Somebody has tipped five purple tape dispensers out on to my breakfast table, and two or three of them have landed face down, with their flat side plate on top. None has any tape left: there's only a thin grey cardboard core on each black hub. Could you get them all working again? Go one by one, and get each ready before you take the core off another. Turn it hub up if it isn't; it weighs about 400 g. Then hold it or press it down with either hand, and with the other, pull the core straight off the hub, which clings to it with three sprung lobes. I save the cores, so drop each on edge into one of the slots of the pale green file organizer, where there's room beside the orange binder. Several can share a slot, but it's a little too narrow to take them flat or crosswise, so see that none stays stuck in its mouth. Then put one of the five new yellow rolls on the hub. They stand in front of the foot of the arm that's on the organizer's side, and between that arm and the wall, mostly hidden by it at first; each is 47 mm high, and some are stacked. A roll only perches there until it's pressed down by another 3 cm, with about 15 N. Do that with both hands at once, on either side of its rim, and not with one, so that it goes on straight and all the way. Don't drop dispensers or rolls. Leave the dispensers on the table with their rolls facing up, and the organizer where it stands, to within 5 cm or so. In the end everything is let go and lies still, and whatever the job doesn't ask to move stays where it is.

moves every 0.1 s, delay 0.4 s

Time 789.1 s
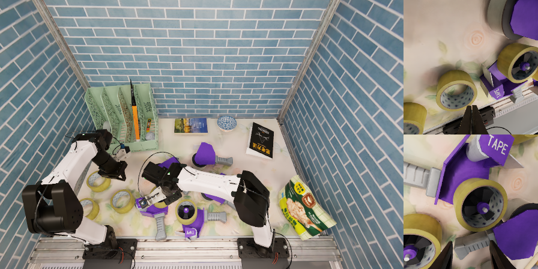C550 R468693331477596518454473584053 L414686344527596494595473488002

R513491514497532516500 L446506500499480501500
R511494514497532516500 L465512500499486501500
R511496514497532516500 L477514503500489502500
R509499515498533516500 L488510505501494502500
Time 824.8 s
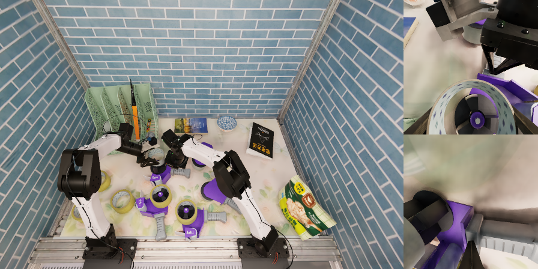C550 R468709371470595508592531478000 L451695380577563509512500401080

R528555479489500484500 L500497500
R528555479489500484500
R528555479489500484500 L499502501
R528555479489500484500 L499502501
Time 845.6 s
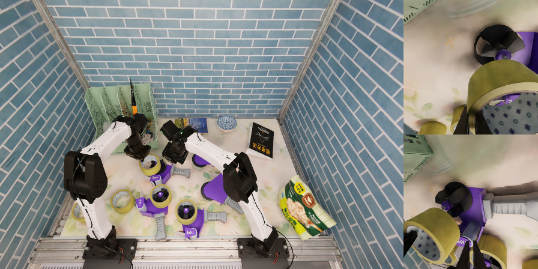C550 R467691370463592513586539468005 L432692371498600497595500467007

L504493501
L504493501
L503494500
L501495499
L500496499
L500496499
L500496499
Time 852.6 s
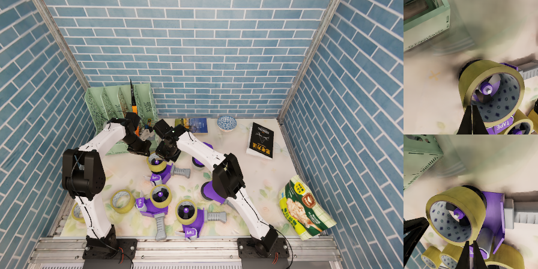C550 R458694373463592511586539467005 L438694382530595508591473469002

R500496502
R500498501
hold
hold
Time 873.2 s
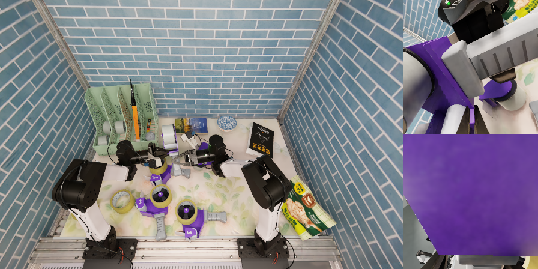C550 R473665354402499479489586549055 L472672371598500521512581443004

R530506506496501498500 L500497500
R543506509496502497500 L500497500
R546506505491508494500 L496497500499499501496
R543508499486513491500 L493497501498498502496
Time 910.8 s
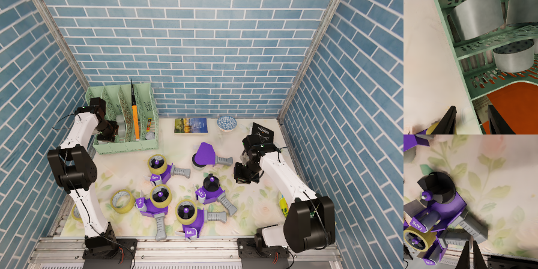C550 R543689343474597503595526483005 L395686396499596527518473595041

L507500433498535511500
L506502431497535511500
L506504431496534511500
L506506431496534511500
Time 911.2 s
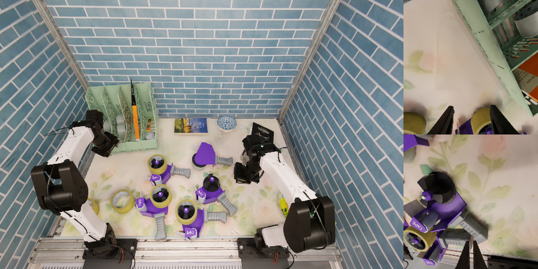C550 R543689343474597503595526483005 L399686376499596527550477583044

L506509431495534511500
L506512430494534511500
L507515430494534511500
L506520436492531509500
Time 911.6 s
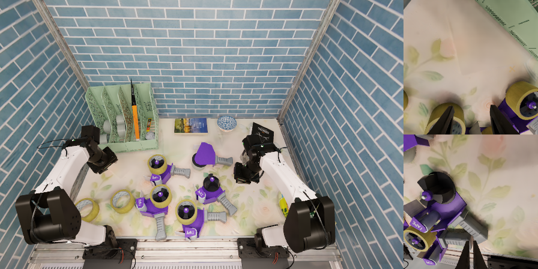C550 R543689343474597503595526483005 L401687357499596528577483562044

L505523442492528508500
L503523458492521507500
L503522468492517505500
L501514478493511503500
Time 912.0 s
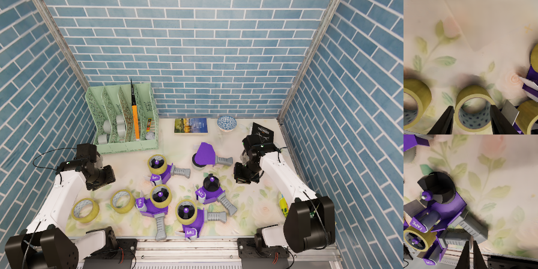C550 R543689343474597503595526483005 L404690339498595530594492534044

L500508484495506502500
L500504488496503502500
L499504488496501501500
L500504487496501501500
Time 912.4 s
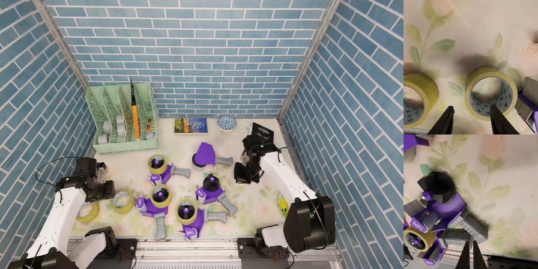C550 R543689343474597503595526483005 L404696331498596526599498517044

L500504487496500500500
L500503488496500500500
L500502490497500500500
L499502493
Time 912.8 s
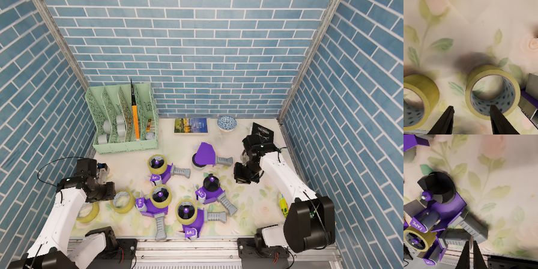C550 R543689343474597503595526483005 L404696331498596527599498514044

L500502495
L500501498
hold
hold
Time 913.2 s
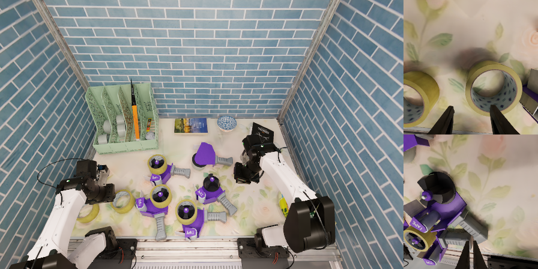C550 R543689343474597503595526483005 L405697329498597525599499514044

hold
L499503502
L498508502
L497515504
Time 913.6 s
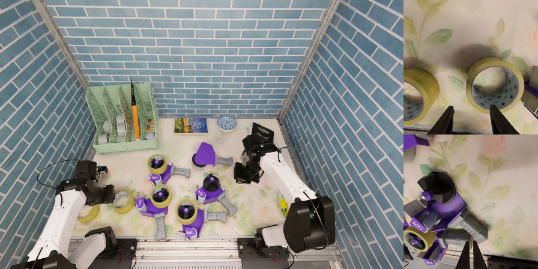C550 R543689343474597503595526483005 L405697328498597523599499514044

L495519507
L496517509
L497512510
L498509510503501501500
L498508509503500501500
L499512508
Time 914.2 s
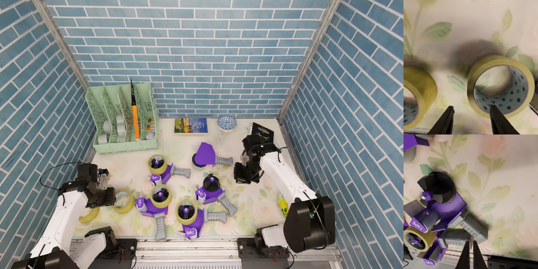C550 R543689343474597503595526483005 L404703326498598521599499515044

L499515506
L499515506
L499514507503501500500
L499508509503500500500
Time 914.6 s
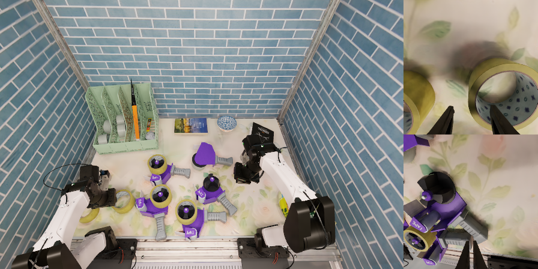C550 R543689343474597503595526483005 L403707327498598521599499514044

L499503509503500500500
L498500508503500501460
L499499507503500500460
L499500505502500500478
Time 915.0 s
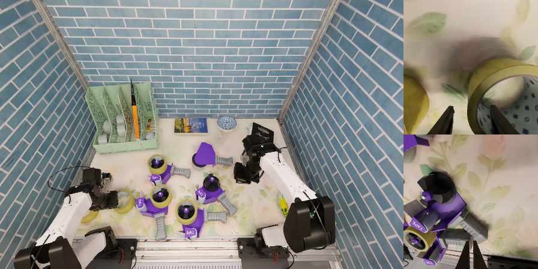C550 R543689343474597503595526483005 L404712327498598521599499514044

L500500504502500500491
L500500504502500500492
L500500504502500500492
L500500504501500500492
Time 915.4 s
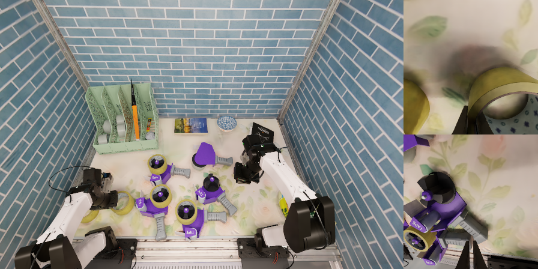C550 R543689343474597503595526483005 L403712328497598522599500514008

L500492503
L500484502
L500473503501499500492
L500463503501497500492
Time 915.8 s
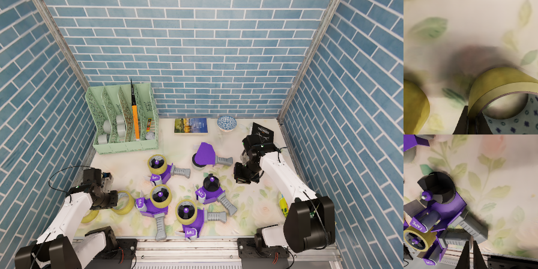C550 R543689343474597503595526483005 L403712328497597523599500514008

L502452506500492499492
L504447505498488499492
L513442509496486498492
L522440512494486498492
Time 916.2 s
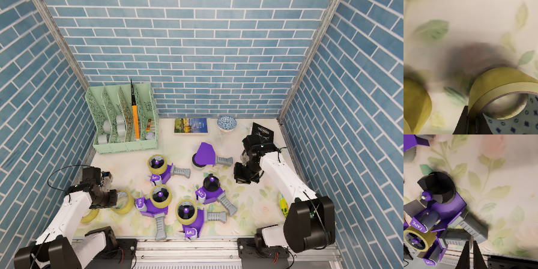C550 R543689343474597503595526483005 L403707329497597523599500514008

L536446513494489499492
L545452512494491500492
L553463507495492501492
L555470505495492502492
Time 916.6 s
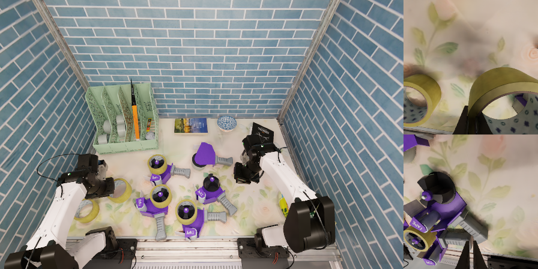C550 R543689343474597503595526483005 L406689336496597525597498523008

L558477504498490502492
L558481504500489503492
L560486504501492503492
L560489504502495503492
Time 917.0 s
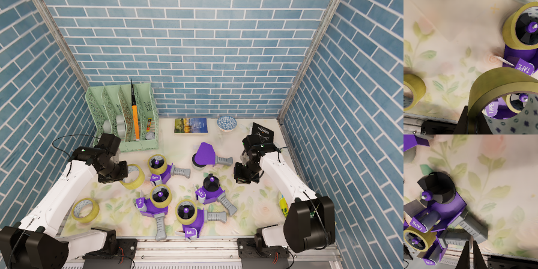C550 R543689343474597503595526483005 L425677343497598522598498521008

L561493504502501502492
L562495503502507502492
L562499502502511502492
L564501502502513502492
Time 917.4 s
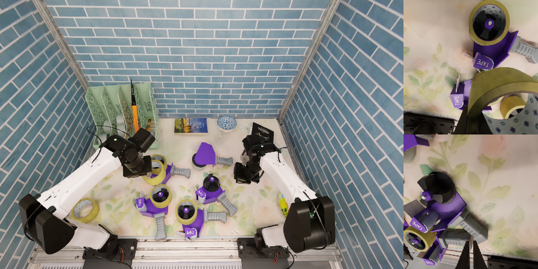C550 R543689343474597503595526483005 L449674346496598521598499521008

L565505501502512502492
L566508501503512501492
L564513500503511501492
L562516499503510501492
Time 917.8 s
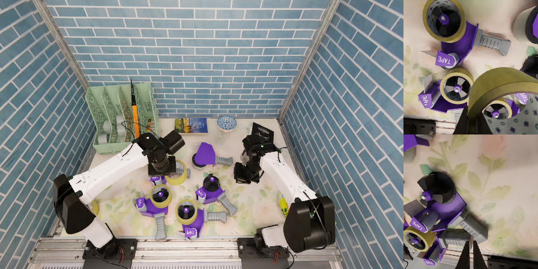C550 R543689343474597503595526483005 L471676346498598521600500508008

L552519499503508501492
L543521499503506500492
L525518500503503500492
L515513502504501500492
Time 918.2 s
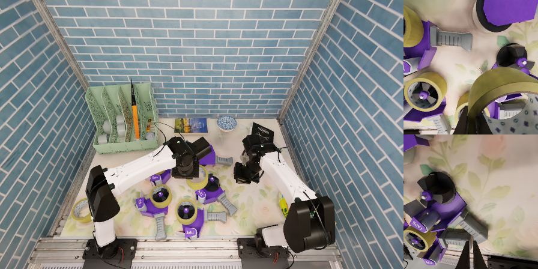C550 R543689343474597503595526483005 L493682346501598521600501494008

L508504503504500500492
L503501501503500501492
L500501499502500502492
L498502499501500503492
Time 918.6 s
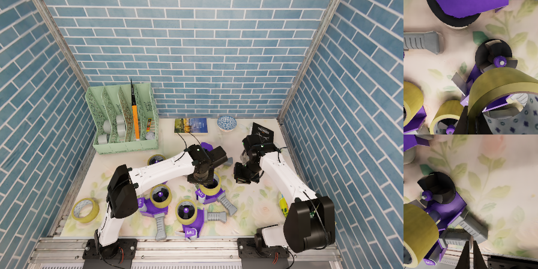C550 R543689343474597503595526483005 L504690345502598521599500488008

L498502498501500503492
L497502498501500503492
L497501498501500503492
L497501498
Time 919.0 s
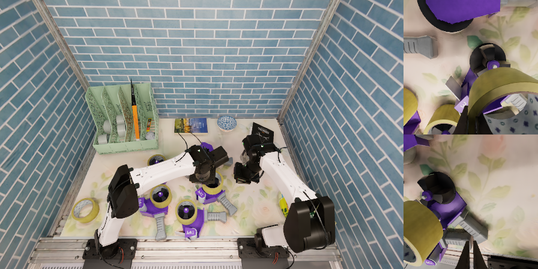C550 R543689343474597503595526483005 L506690346504597523599498488008

L497501499
L497501500
hold
hold
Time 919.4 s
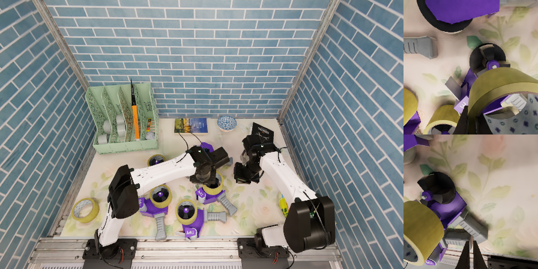C550 R543689343474597503595526483005 L506690345503597524599500488008

hold
hold
hold
hold
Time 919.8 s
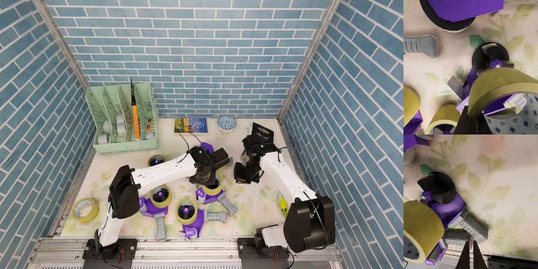C550 R543689343474597503595526483005 L505691345501597523599501488008

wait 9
L502499507
L503499515499500501492
L506502523498500502492
L504505528497500503492
L499507521496501504492
L496511513495501505492
L497512507494502504492
L499513506494502504492
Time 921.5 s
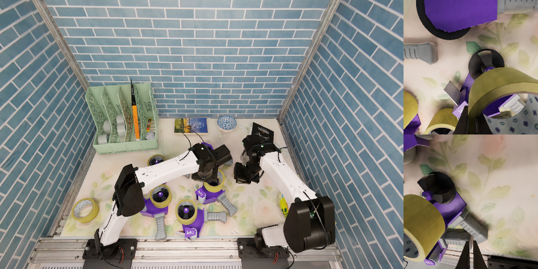C550 R543689343474597503595526483005 L508690351502597524599501489008

L498513504495502503493
L497512501496501502493
L497511499497501501493
L497512498497501501493
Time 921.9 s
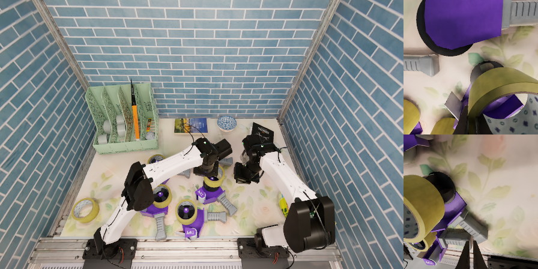C550 R543689343474597503595526483005 L508694356498598521599505489008

L498514498
L499513499
L500509500
L500506500
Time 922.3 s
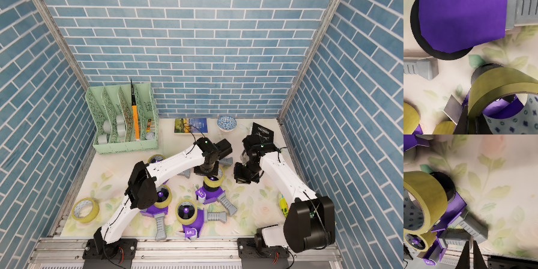C550 R543689343474597503595526483005 L508696356496598519599506488008

L500503501
L499503500
L499503500
L499504500
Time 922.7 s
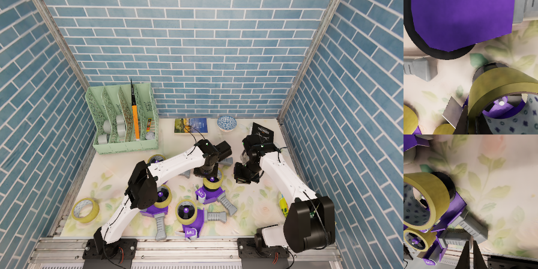C550 R543689343474597503595526483005 L507698356495598519599507488008

L499503500
L499502500
hold
hold
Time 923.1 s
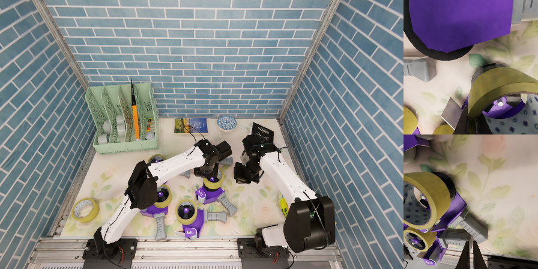C550 R543689343474597503595526483005 L508699356496598518599506488008

hold
L500504500
L500508500
L499510500
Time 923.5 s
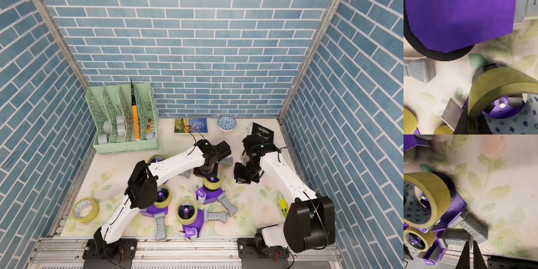C550 R543689343474597503595526483005 L507700356496598517599506488008

L500509500
L501505498
L502505498
L502505498
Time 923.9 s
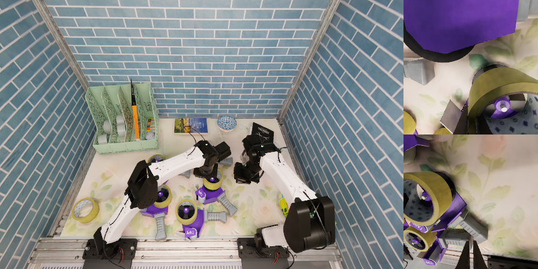C550 R543689343474597503595526483005 L507702357496598517599507488008

L501505499
L502505499500500500521
L501505499500500500521
L501505498500500500516
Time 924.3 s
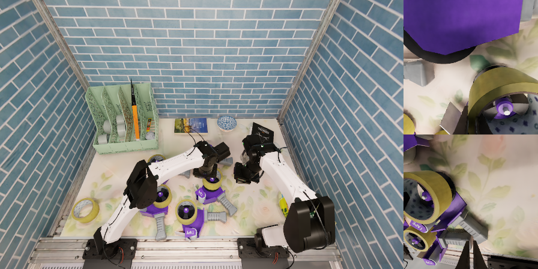C550 R543689343474597503595526483005 L507702357496598518599506488008

L500501498
L501499499
L500498499
L500490500
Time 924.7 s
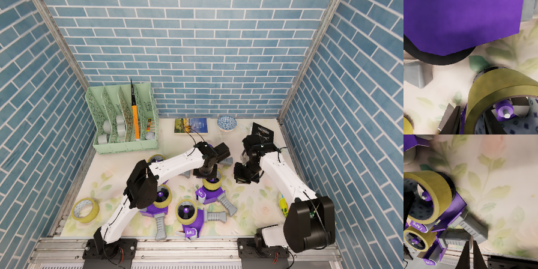C550 R543689343474597503595526483005 L507704357496598518599506488027

L500482500
L501470500
L499463499
R494501503 L496473498495501498500
R489501507 L492487495491502497500
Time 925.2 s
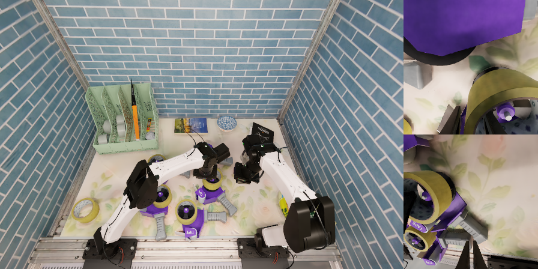C550 R543689343474597503595526483005 L508702357497598518599505488027

R478502514 L491503492485504493500
R469501521 L491506495483505487500
R464500526 L494502496484505484479
R465501527503502500500 L503491499487505481479
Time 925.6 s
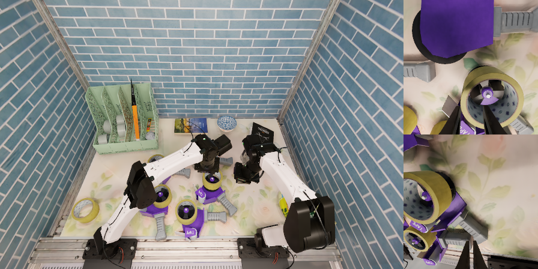C550 R543690343474597502595526483005 L510691357503598518599499487027

R473503522503503501500 L510485499492506482491
R480505517503503501500 L510486498494505485500
R490503511502503501500 L506488496497504489500
R493500509 L504488498499503492500
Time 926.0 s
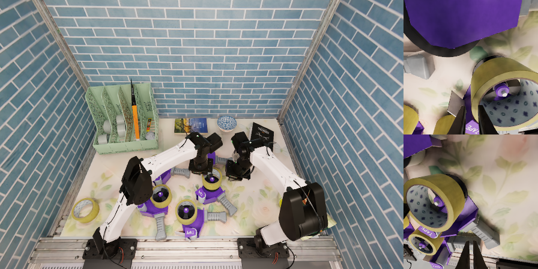C550 R533691348475597500596525484005 L505697357511599499599489487004

R495499507 L503487500500502494500
R495498506 L503486501501501495500
R496498505 L501487502502500496500
R496498505 L501487502502500497500
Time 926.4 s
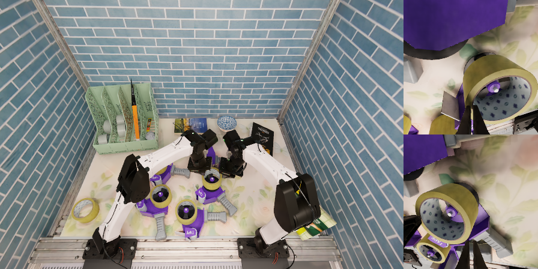C550 R529693351474597501595525482005 L506697356520598493597479485004

R496498504 L500490502
R498499503 L500497501
hold
hold
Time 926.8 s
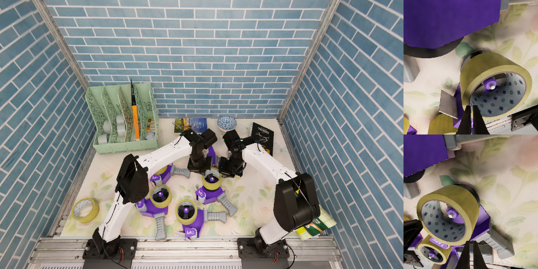C550 R528693352474597502595526482005 L507694356523597493596476484004

hold
hold
hold
L499503499
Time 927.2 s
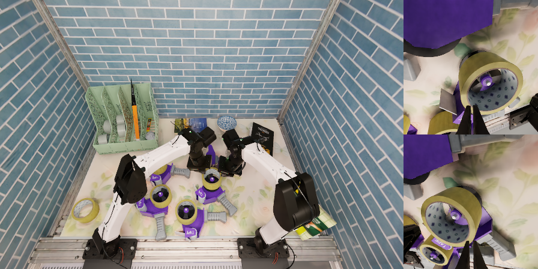C550 R528693353474596503595526482005 L507693356524597494595475484004

L499504499
L499504499
L499504499
L499504499
L499504499
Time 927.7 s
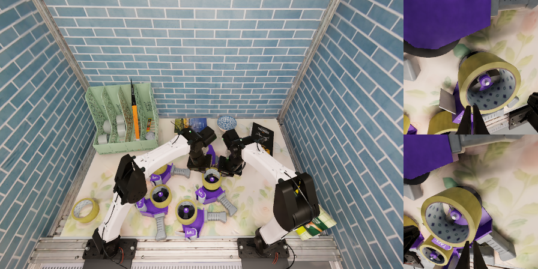C550 R528693353474596503595526482005 L507693356524597494595475484004

L499503500
L499503500
L499503499
L500503500
L500503500
L500503500
L500503500
L500502500
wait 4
R498506500 L497505501
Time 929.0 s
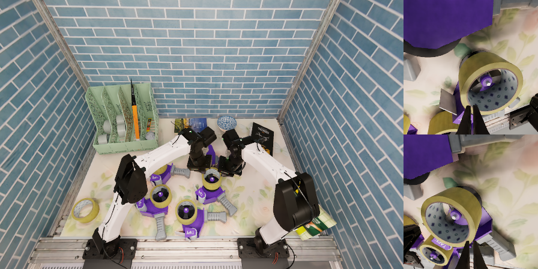C550 R528693353474596503595526482005 L507693356524597493596475484004

R496513501 L494510502
R496515501 L494511502
R497515499 L497507504
R498512497 L502500505503501497500
R498510497 L503500504503501497500
R499512495499499499500 L503503501502501498500
R499513493498499498500 L503507499501501499500
R500514492497499498500 L503510498500502499500
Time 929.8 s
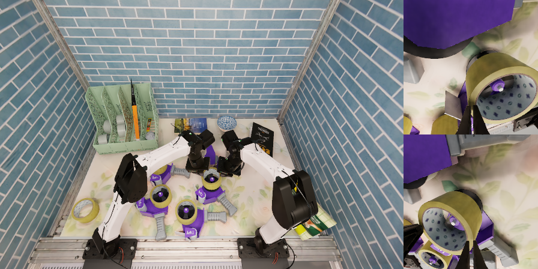C550 R527695354474596504595527482005 L505698356521597491596478485004

R500515490496499498500 L502513497499502500500
R501518490495499498500 L503514497
R502521490495499498500 L504515497
R503524489495499498500 L503518497
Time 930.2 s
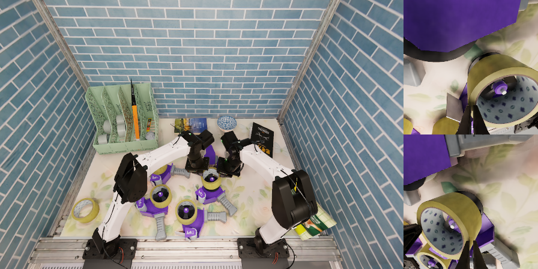C550 R527697354474596504595527482005 L504699356521597491596478486004

R503526489495499498500 L503518497
R504527489495499498500 L504518498
R504526489495499498500 L504518498
R503524491497499498500 L504518498
